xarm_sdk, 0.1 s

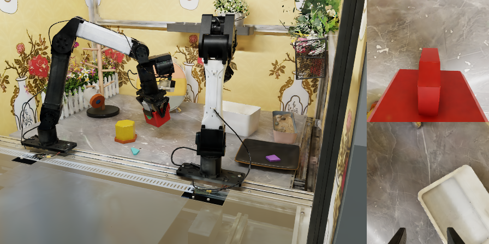R 398 -186 197, 40 38 -83, 74 -67 5, 43. L 232 -13 116, 26 -7 -96, -38 -92 -4, 72. Camera -887 -568 528, 87 34 -34, 37 -93 0
right.set_servo_cartesian([397.8, -186.1, 197.1, 176.6, -33.5, 49.9])
right.set_gripper_position(393)
left.set_servo_cartesian([232.3, -13.0, 116.0, -177.7, -15.6, -23.0])
left.set_gripper_position(647)

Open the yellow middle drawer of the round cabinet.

right.set_servo_cartesian([402.0, -159.4, 192.7, 175.8, -37.8, 47.9])
right.set_gripper_position(395)
left.set_servo_cartesian([263.8, 8.0, 128.3, -176.7, -26.2, -19.0])
left.set_gripper_position(554)
